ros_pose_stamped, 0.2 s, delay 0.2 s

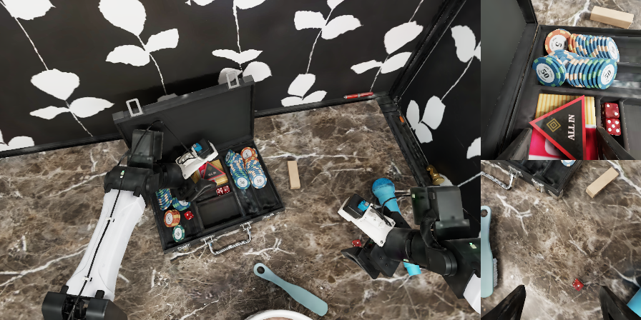R 340 -273 111, 41 35 -84, 64 -77 -1, 76. L 579 10 33, 23 -72 -66, -96 -28 -2, 64. Camera 211 -9 766, 47 -9 -88, -19 -98 0
right_pose: {position: {x: 0.3400, y: -0.2732, z: 0.1111}, orientation: {x: -0.902, y: -0.328, z: -0.262, w: 0.100}}
right_gripper: {position: 0.0758}
left_pose: {position: {x: 0.5787, y: 0.0098, z: 0.0329}, orientation: {x: 0.727, y: -0.548, z: 0.338, w: 0.240}}
left_gripper: {position: 0.0639}

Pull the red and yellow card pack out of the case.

right_gripper: {position: 0.0759}
left_pose: {position: {x: 0.5795, y: 0.0079, z: 0.0692}, orientation: {x: 0.716, y: -0.556, z: 0.355, w: 0.228}}
left_gripper: {position: 0.0497}
